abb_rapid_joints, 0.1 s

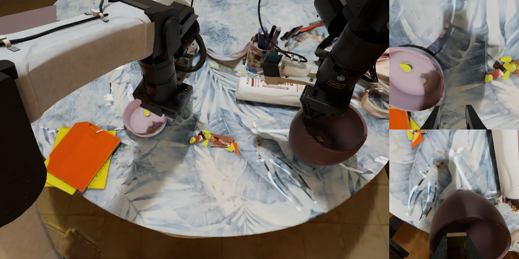R joints 9 100 88 -79 0 -55, 312 -203 150, -1 -1 -100, 89 -45 0, 19. L joints -27 114 91 -67 0 -5, 337 82 82, 0 0 -100, -36 -93 0, 29. Camera 54 6 556, 46 3 -89, 3 -100 -1
T_ROB_R: MoveAbsJ [8.9,99.8,88.1,-78.6,0.4,-54.6], vmax, fine, tool0;
T_ROB_R: g_MoveTo 19.2;
T_ROB_L: MoveAbsJ [-26.6,114.1,91.4,-67.4,-0.1,-5.3], vmax, fine, tool0;
T_ROB_L: g_MoveTo 29.1;

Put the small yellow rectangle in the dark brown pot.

T_ROB_R: MoveAbsJ [3.7,97.2,87.5,-78.7,0.5,-61.2], vmax, fine, tool0;
T_ROB_R: g_MoveTo 0.0;
T_ROB_L: MoveAbsJ [-29.1,113.6,90.9,-66.3,0.0,4.6], vmax, fine, tool0;
T_ROB_L: g_MoveTo 28.7;
